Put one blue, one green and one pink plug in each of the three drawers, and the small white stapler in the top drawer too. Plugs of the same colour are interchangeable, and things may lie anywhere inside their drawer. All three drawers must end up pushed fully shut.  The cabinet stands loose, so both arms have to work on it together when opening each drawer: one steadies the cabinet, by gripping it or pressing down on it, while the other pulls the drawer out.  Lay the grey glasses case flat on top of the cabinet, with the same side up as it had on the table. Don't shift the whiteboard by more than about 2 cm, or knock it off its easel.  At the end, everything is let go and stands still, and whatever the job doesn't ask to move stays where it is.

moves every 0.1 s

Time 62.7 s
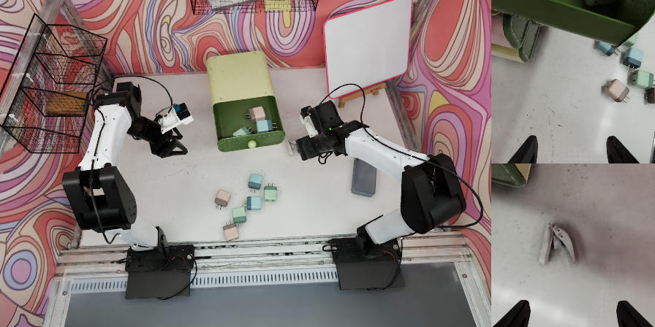C562 R546712380484588545593498537071 L451689367559580512536487407058

R482516509502496504500
R483518506501496504500
R484516505500496504500
R485514505500497504500
R485514505500497503500
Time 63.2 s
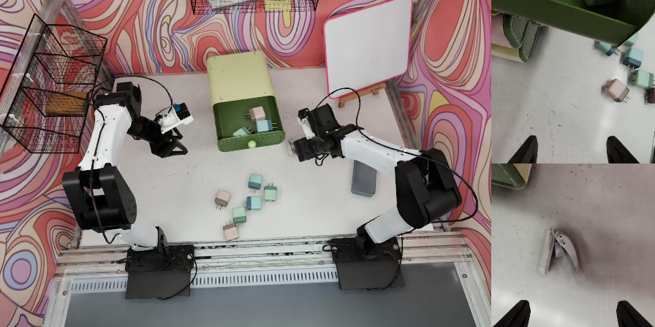C562 R545716381482587546592499538071 L451689367559580512536487407058

R485515504500497503500
R486514503499497503500
R487511503499497503500
R488508502500497503500
R489507502500497503500
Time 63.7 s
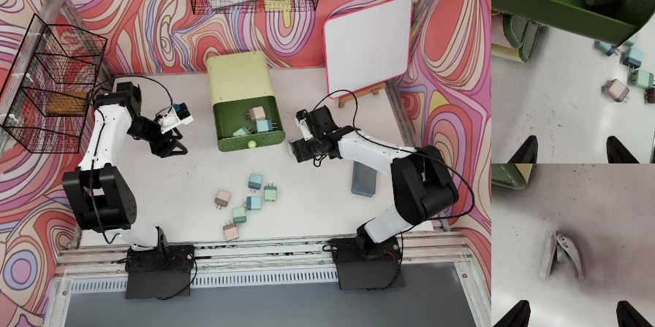C562 R544718382482587546592499539071 L451689367559580512536487407058

R489507501499497503500
R489506501499497503500
R490505501499498502500
R493503501
R496501501
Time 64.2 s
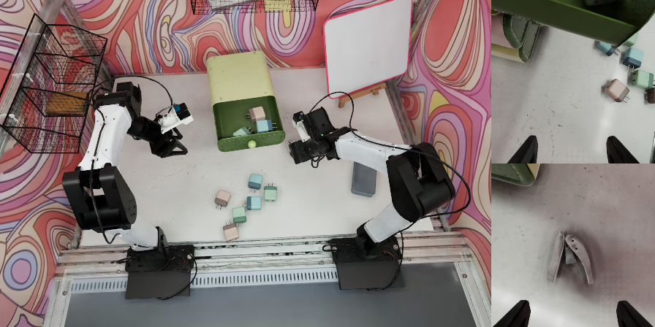C562 R541720381480587545591500541071 L451689367559580512536487407058

R498499502
R499498501
R500499501
hold
R498508505
R496515508
